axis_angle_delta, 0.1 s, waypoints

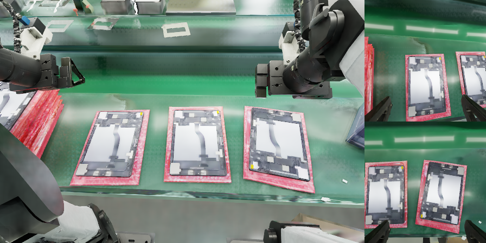R 288 -188 246, 53 0 -85, 0 -100 0, 93. L 300 310 254, 62 -13 -77, 0 -99 17, 93. Camera -79 -8 573, 64 7 -76, 6 -100 -3

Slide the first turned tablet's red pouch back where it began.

right position: 0.0 0.0 -0.1; rotation: -0.05 0.96 -0.27 0.3; gripper: 9.3
left position: -1.4 -10.1 2.0; rotation: 0.77 0.64 -0.04 8.5; gripper: 9.3
